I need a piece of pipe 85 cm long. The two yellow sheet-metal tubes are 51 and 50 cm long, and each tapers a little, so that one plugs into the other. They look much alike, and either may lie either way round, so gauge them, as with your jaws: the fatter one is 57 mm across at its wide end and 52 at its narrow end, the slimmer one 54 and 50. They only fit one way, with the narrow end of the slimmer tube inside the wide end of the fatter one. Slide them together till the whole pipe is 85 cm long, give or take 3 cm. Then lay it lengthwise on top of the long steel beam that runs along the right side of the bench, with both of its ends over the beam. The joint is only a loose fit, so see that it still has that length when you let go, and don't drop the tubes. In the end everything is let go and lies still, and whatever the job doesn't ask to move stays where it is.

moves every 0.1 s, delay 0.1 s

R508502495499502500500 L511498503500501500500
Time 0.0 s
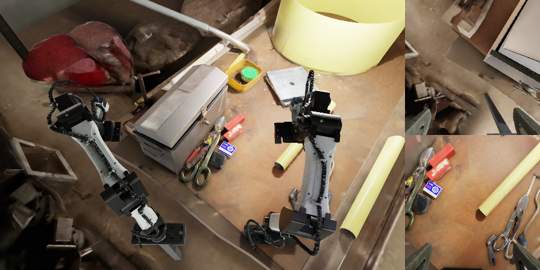C556 R573672363496589544600504501094 L408675366499589546600502498094

R516503490499505500500 L523496505501503500500
R525505484498507501500 L536494507501504500500
R526507480498507501500 L543492506502504500500
R525505477498505501500 L545487504504503501500
R512503481 L532487500504500501500
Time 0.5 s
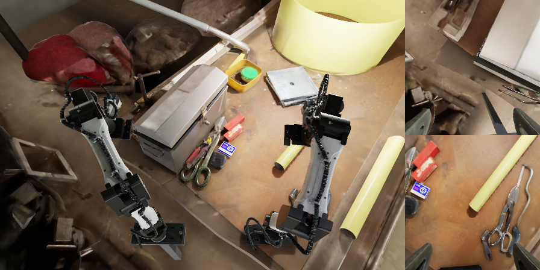C556 R585675359502591542599503488094 L421675370504589545599501489094

R511502481500501502500 L530489500504500501500
R511504479499502503500 L532492502503500500500
R517505476498504503500 L540492503503501500500
R509504481498502503500 L531492502503500500500
R507505482498501504500 L530491501504499501500
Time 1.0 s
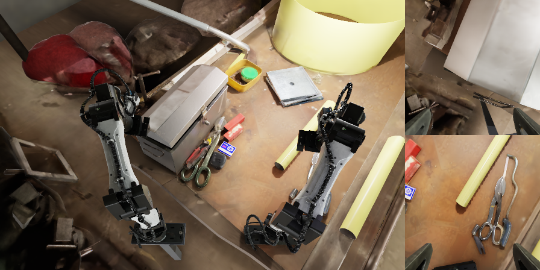C556 R595676353507591541598502479094 L435673372508588546598500483094

R509506481498501504500 L532492501504499501500
R514507478498503504500 L539493502504501501500
R508506483498502504500 L529492501504500500500
R506507484498501505500 L526493501504499500500
R508508483498502505500 L530494501505499501500
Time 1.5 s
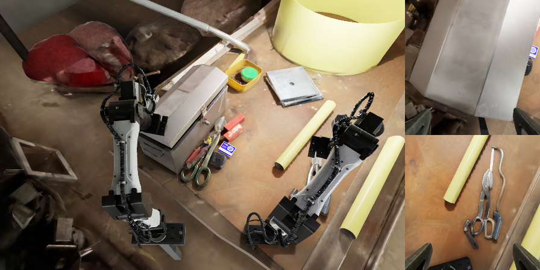C556 R603677347510591540596501472094 L450672374511588547597500477094

R513510480497503506500 L539494502505501501500
R507510486497501506500 L529493501505500500500
R506510487498501506495 L525493502506498500500
R507508485498501506495 L527496503505498500500
R511509481498504506500 L537497503505500500500
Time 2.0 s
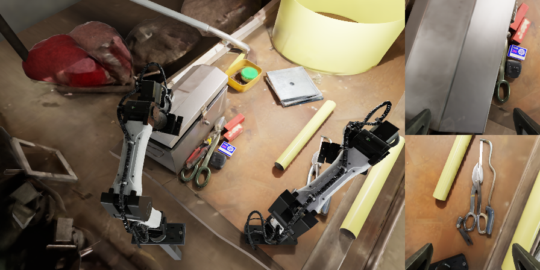C556 R611678340513592537593501464091 L464673374513587547596501471094

R506508487498502506500 L528495502505499500500
R504507488499501505500 L526499504505498499495
R505506486500501505500 L529503506504498500495
R509507481499503505500 L537505506504500500500
R505507487500502506500 L529502507503500500500
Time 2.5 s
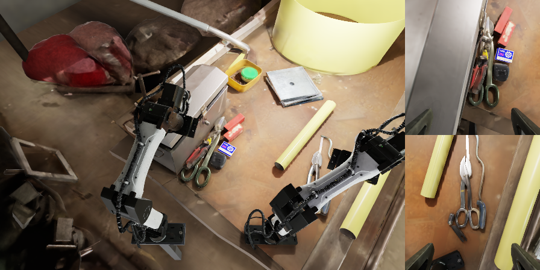C556 R618681333515593533590501457090 L479674373517586549594502466090

R503506489500501506500 L527506508503499499500
R503505488500501505500 L530507508503499500500
R506505484500503505500 L538508507504500499500
R503504488500502504500 L531506507503500499500
R503504489501501504500 L529508508503499499500
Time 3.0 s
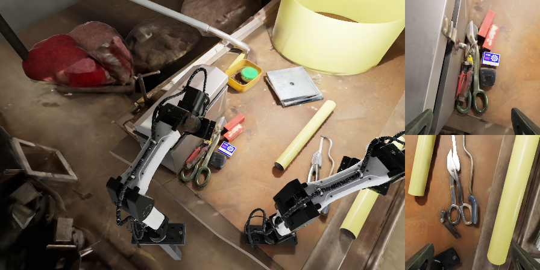C556 R624683326515594530587502450090 L494677373520585549591501460090

R504503488501501504500 L531509508504499500500
R507504484501503504500 L540511506504501500500
R503503490501502504500 L531510505503500500500
R502501492501501503500 L529510507503499499500
R504501491501501503500 L531510506504499499500
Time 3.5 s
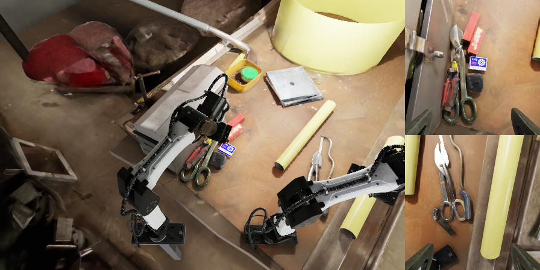C556 R628685319516595528584502445090 L507681373523584548589501455090

R507502486501503503500 L539513505504501499500
R505500490501502503500 L531512504503501499500
R504498492501501501500 L530513505503500499500
R505497492501501501500 L531513506504500499500
R508497488501502501500 L539515504504501499500
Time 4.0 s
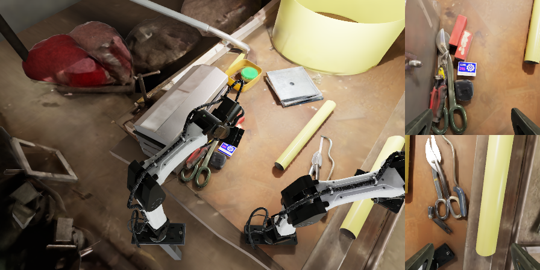C556 R631687314515595526581503441090 L520686373526584548587501451090

R507497491 L532513504503501499500
R505497492501501501495 L531512504504500499500
R505497492501501500495 L533511505505500498500
R507497490501502500500 L540513503505501497500
R506497493 L533511503504501498500
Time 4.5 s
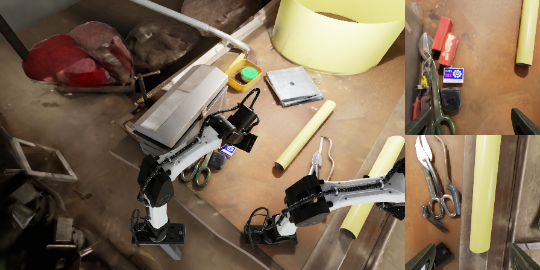C556 R635688309515596524578504438086 L533694371528584547584502446090

R506496494501501500500 L532511504504500497500
R507496494501501499500 L534509505505500497500
R508496491501502499500 L540512504505501496500
R506496494 L534508504505501497500
R506496496 L534507504505501496500
